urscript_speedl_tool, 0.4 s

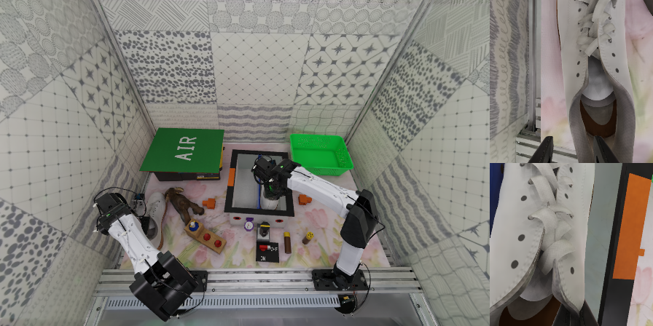R 155 727 440, 18 92 36, 97 -23 9, 8. L -391 751 283, -22 95 24, 98 21 7, 36. Camera 886, 2 77 63, 100 -2 0

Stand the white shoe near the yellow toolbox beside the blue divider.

speedl(in_tool([-0.010, -0.008, 0.022, 0.00, 0.00, 0.00]), a=5) # right
rq_move(255) # right
speedl(in_tool([0.000, 0.000, 0.000, 0.00, 0.00, 0.00]), a=5) # left
rq_move(154) # left
